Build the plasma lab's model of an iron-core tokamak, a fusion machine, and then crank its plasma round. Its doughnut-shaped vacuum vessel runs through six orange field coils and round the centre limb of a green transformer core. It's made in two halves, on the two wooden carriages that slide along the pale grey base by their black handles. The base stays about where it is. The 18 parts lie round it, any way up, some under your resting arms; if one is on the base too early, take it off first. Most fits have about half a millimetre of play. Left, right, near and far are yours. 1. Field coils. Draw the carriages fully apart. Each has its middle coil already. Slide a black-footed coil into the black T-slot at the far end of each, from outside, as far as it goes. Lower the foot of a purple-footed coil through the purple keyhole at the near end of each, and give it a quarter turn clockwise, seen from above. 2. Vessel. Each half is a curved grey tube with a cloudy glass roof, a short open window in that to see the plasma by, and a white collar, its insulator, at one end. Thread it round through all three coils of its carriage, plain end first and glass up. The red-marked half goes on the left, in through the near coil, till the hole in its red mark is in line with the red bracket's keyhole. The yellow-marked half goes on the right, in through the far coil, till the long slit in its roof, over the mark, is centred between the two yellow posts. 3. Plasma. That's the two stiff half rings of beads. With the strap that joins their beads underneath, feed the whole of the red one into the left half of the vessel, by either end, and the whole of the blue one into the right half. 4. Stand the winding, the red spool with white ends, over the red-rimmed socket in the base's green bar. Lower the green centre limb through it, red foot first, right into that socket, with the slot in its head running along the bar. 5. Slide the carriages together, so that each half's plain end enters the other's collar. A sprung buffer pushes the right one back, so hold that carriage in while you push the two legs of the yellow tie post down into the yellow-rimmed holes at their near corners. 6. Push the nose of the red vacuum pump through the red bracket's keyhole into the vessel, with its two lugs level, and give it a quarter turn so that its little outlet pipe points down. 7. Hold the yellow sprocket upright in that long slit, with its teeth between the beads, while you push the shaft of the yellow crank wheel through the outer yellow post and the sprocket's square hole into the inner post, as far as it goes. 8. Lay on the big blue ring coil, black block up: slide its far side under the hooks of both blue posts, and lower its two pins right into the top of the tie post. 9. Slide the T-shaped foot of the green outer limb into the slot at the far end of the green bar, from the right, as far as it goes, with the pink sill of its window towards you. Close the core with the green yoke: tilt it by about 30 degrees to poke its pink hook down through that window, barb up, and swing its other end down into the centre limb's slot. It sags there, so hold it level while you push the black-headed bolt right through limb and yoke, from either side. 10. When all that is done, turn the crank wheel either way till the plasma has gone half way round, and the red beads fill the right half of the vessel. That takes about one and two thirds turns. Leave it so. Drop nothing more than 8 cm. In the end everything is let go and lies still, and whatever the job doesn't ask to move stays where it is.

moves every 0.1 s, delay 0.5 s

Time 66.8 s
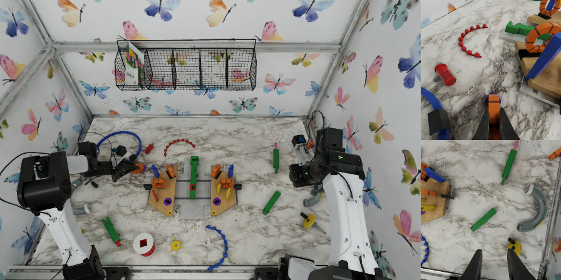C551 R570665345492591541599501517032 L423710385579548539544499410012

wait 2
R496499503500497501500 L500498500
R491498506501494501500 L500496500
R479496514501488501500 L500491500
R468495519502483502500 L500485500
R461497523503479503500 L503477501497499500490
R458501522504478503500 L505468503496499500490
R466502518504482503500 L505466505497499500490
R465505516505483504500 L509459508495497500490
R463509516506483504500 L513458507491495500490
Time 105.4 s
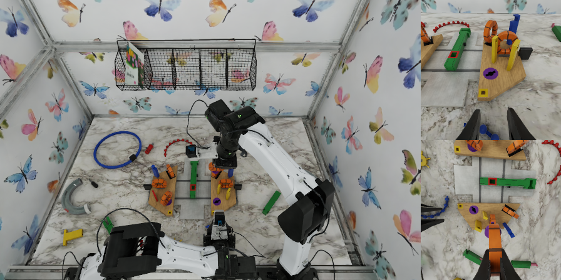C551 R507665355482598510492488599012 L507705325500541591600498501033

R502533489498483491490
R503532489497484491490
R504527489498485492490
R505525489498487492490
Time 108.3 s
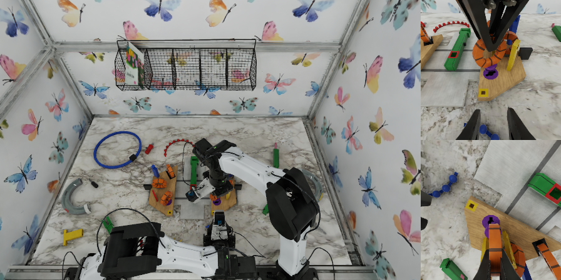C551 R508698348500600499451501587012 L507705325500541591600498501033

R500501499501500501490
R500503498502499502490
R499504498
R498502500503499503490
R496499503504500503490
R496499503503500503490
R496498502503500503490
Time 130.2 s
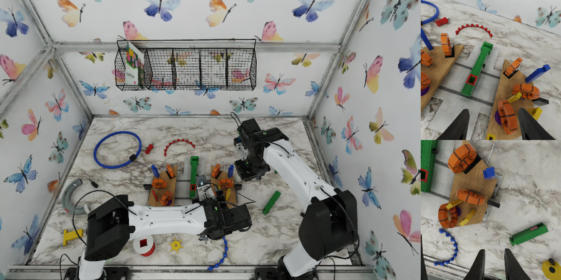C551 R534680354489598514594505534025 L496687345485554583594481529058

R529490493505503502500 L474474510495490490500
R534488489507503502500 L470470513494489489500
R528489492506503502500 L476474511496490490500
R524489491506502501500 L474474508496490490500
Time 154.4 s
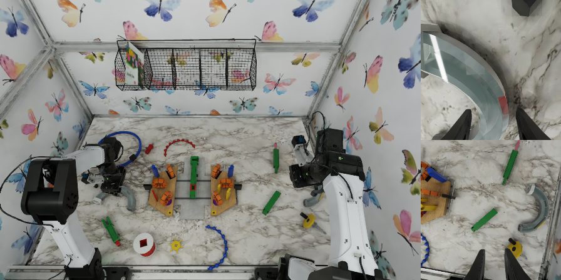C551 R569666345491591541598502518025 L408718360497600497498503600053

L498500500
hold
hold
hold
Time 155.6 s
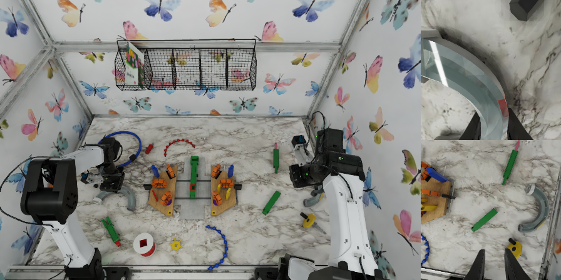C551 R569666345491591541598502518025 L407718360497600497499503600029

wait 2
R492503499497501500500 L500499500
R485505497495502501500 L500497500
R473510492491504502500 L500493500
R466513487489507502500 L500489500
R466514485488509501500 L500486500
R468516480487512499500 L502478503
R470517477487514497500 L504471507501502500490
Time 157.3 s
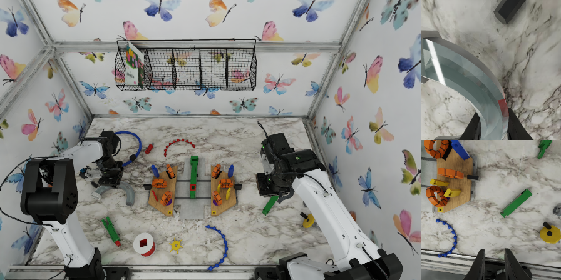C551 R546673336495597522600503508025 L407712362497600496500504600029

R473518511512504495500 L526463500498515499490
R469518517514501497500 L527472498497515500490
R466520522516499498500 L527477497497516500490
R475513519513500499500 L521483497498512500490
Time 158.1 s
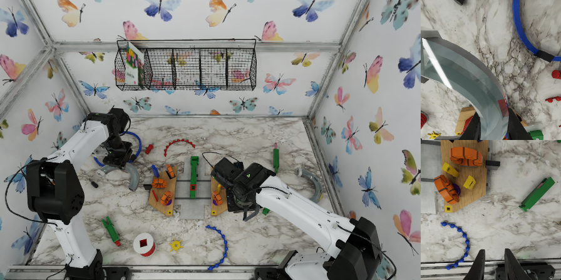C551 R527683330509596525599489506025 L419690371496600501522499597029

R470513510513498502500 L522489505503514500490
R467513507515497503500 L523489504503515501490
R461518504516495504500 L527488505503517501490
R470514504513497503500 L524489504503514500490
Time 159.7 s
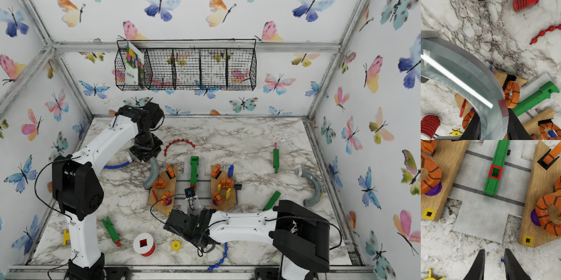C551 R489706328490579560596492527025 L445685374497600508568496573029

R482505487510499511500 L545489498505522500490
R487499495508501509500 L533490499505517500490
R492497500507502507500 L532499497502514500490
R497496503505503504500 L533506495499511500490
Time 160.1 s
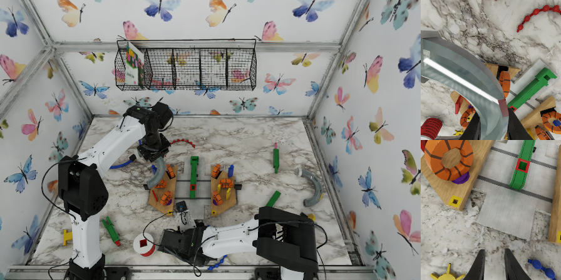C551 R480713321480572566594494534025 L454683374498599512579495561029

R499497503505503503500 L532507497499509499490
R501498502504503501500 L533514493496507499490
R501498502504502501500 L534517488495505498490
R501499501503502501500 L535518488494504497490
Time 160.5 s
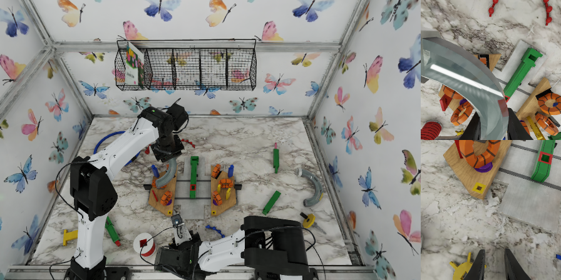C551 R475715317473567569593499537025 L465683373500599514589494545029

L535520487493503497490
L534520486493502497490
L525512488495502497490
L518505489496502497490
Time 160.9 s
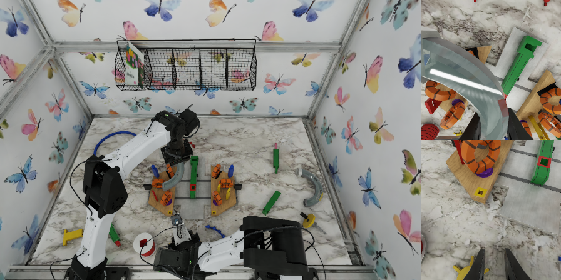C551 R475715318473565571593500536025 L473690372498600509592499539029

L512501493499501496490
L510502496500501496490
L508508497500500496490
L509511498500499496490
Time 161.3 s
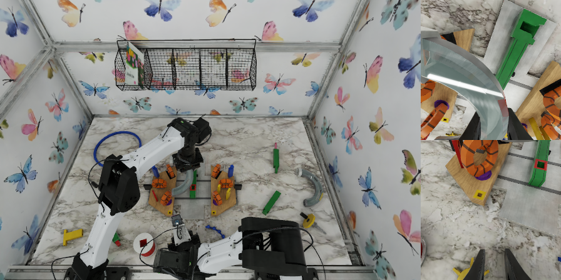C551 R475714318473563573594500534025 L480700368497600501593503536029

L509506499501499496490
L511504498502502496490
L511505497502504496490
L510502496501504496490
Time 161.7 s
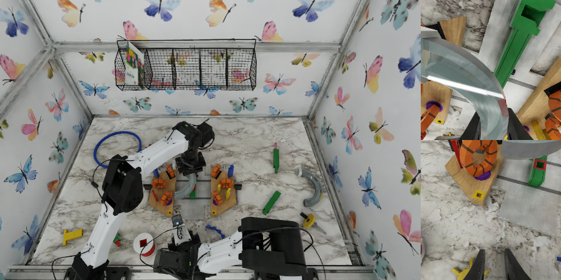C551 R475714318473563573594500534025 L481703367497600499594503535029

L511497494501509496490
L513492492502514496490
L513492490501514496490
L512489489502516496490
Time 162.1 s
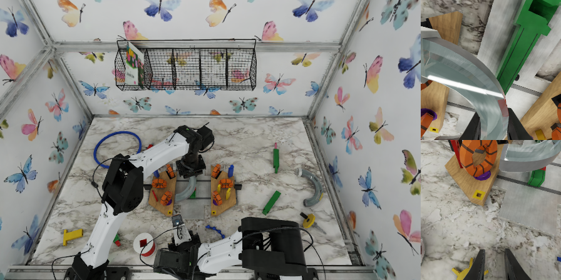C551 R475714318473563573594500534025 L481708367497600499593504535029

L512485490502517495490
L513485490502517494490
L515484491502515494490
L516484492502514493490
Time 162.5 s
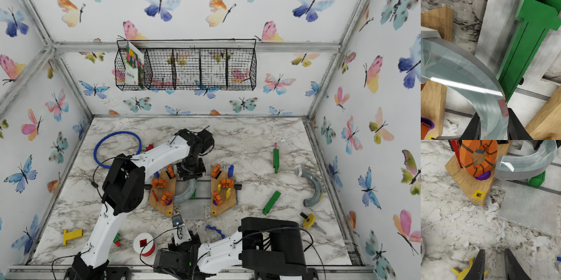C551 R475714318473563573594500534025 L481710366496600498595504530029

L515484493502510493490
L513484494502507494490
L512484494502505494490
L512484494502504494490
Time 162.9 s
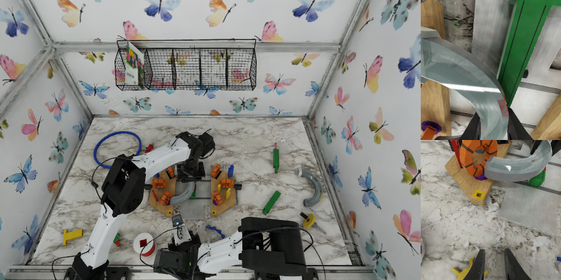C551 R475714318473563573594500534025 L480711364494600498599506516029

L512484494502503494490
L511485496502503495490
L507487500502501496490
L502491502
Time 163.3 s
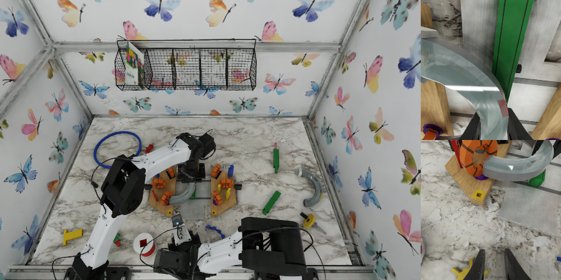C551 R475714318473563573594500534025 L481711363495600499599505510029

L500496503
L499499502
L499499502
hold
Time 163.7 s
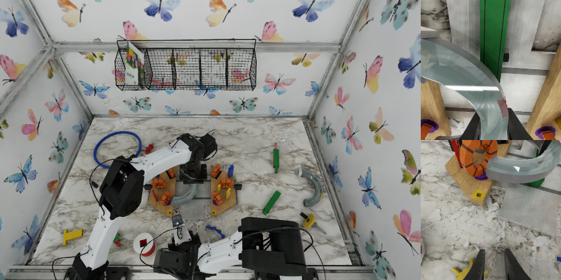C551 R475714318473563573594500534025 L484709361499600499600501507029

hold
L500499499500503500490
L500500498501506500490
L499500496501509500490
L498500494501510500490
L496501493500511501490
L497503493500511501490
L498504495500509501490
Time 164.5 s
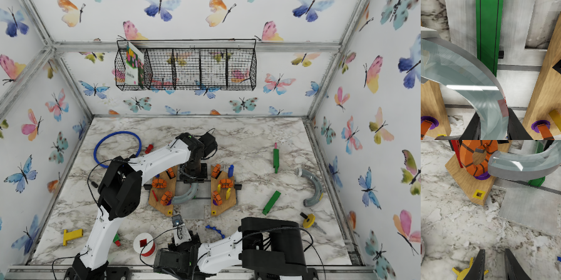C551 R475714318473563573594500534025 L485708361500600500600500505029

L499504495500506501490
L499503497500503501490
L499503497
L499503497
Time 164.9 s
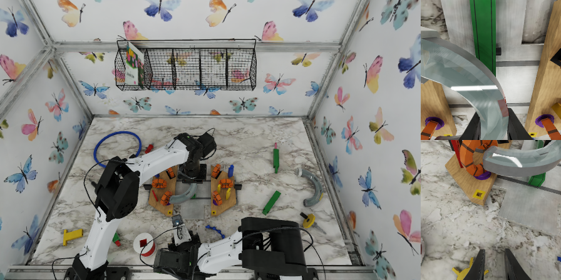C551 R475714318473563573594500534025 L484707360501600501600499496029

L499503497
L499502498
L499501499
hold
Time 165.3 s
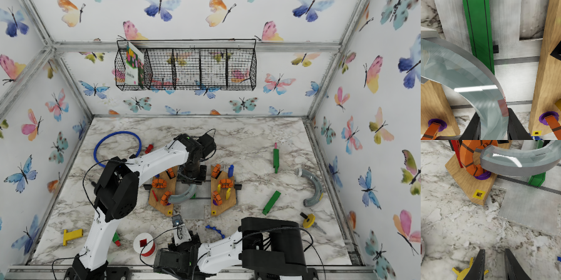C551 R475714318473563573594500534025 L484707360501600501600499492029

hold
L499501499500503500490
L499501497500506500490
L498500496500508501490
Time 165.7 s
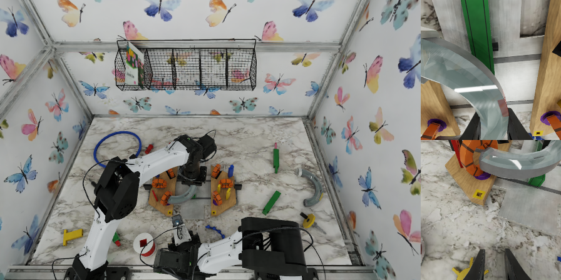C551 R475714318473563573594500534025 L484707359500600500600500491029

L499500496500510500490
L499500496501510500490
L498500495500510500490
L499500496500510500490
L499500496500510500490
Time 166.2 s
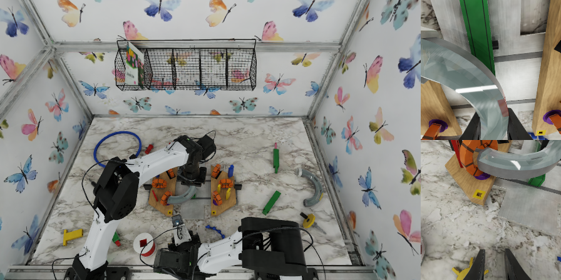C551 R475714318473563573594500534025 L483708358500600500599500487029

L499501495500510500490
L499501494500510501490
L499501496500508501490
L499501498500505501490
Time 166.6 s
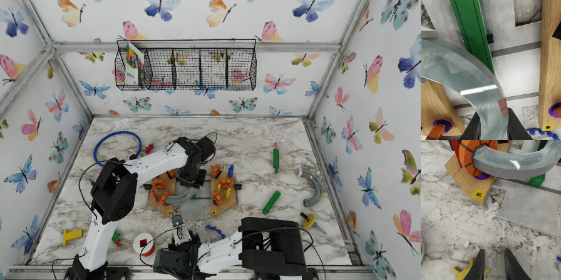C551 R475714318473563573594500534025 L483707357500600501598500478029

hold
hold
hold
hold
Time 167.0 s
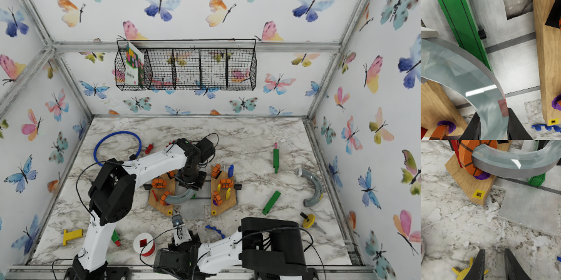C551 R475714318473563573594500534025 L483707355500600501595500469029

hold
hold
hold
L499500498499504500490
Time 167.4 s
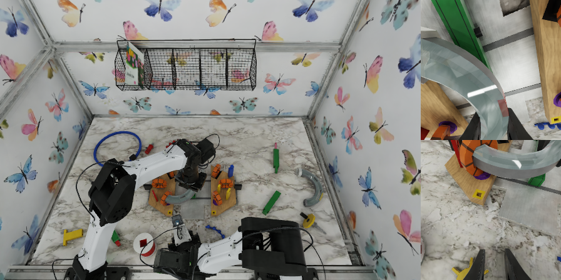C551 R475714318473563573594500534025 L482708355500600501594500467029

L498500496499508500490
L497501494500511500490
L496500493500513500490
L498500493500513500490
L498501493500514500490
L497501492499514500490
L497500493500515500490
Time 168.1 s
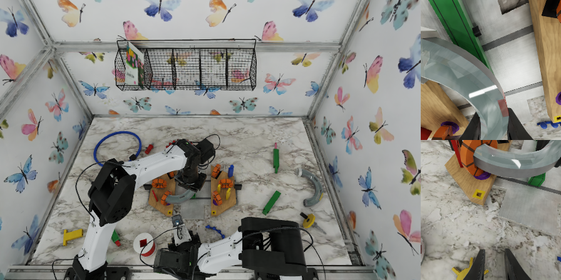C551 R475714318473563573594500534025 L482708355500600501593501463029

L497501493500514500490
L497501493499515500490
L497500493500515500490
L497501493499515500490
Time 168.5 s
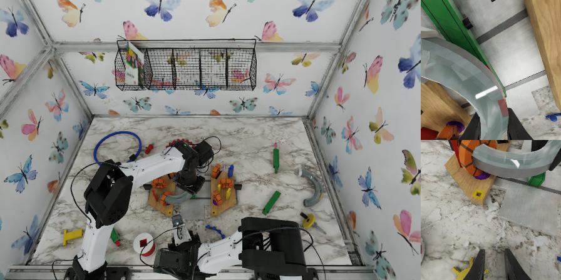C551 R475714318473563573594500534025 L480708353500600501586501450029

L499501495499510500490
L500500497499506500490
L501501498499503500490
L501501498
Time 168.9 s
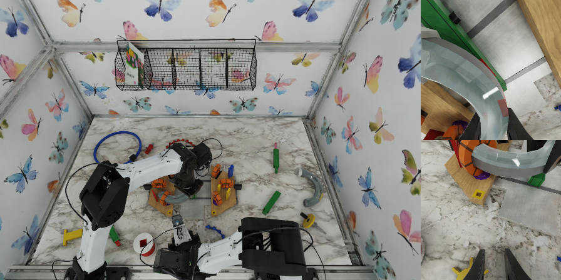C551 R475714318473563573594500534025 L479708351499600501579501438029

hold
hold
hold
L499500497500505499490
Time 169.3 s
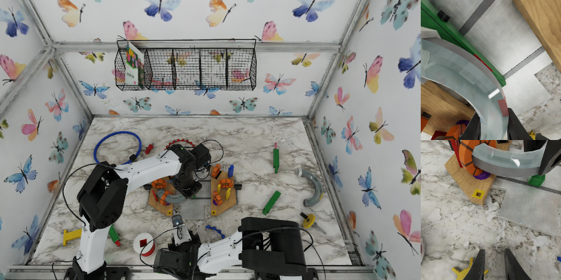C551 R475714318473563573594500534025 L478708350499600501574501432029

L498500496500509500490
L496500495500511500490
L497500496500513500490
L496500496500513500490
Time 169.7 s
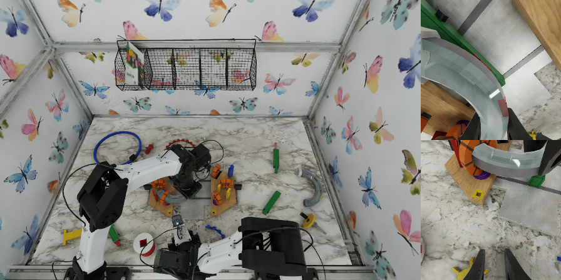C551 R475714318473563573594500534025 L478708350499600501573501432029

L496500496500514499490
L495500496500514499490
L495500497500514499490
L495500497500513499490
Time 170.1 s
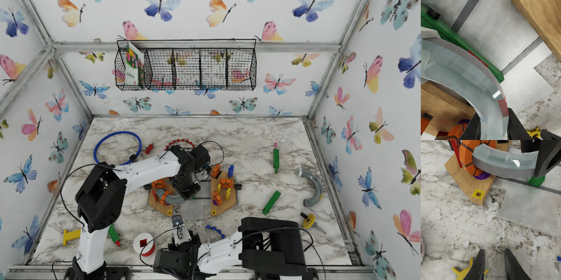C551 R475714318473563573594500534025 L477708349499600500566501425029

L495500497500513499490
L496500497500513499490
L497500497500514499490
L498500498500510499490
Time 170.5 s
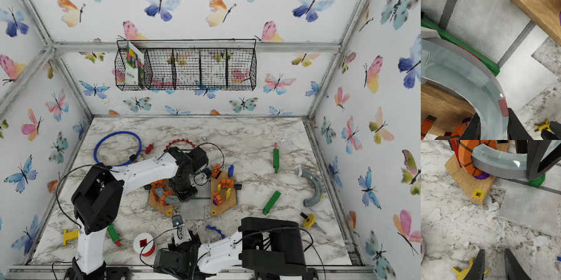C551 R475714318473563573594500534025 L475708347499600500556501417029

L500500499500506499490
hold
hold
hold
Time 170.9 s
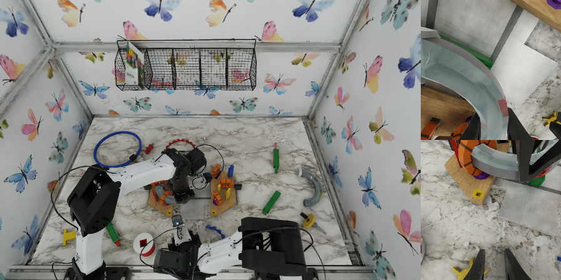C551 R475714318473563573594500534025 L473708346499600501542501409029

hold
hold
L499500502500500500508
L498500503
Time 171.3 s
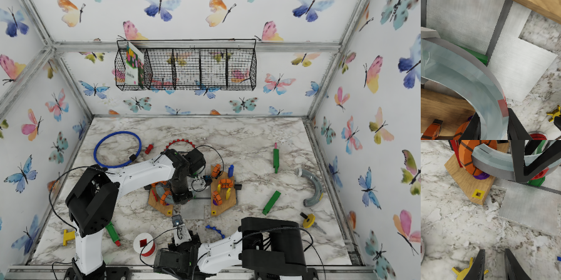C551 R475714318473563573594500534025 L473708345499600501537501407029

L496499502500503500500
L495499501500505500500
L494499500500508500500
L493499500500509500500
L493500501500509500500
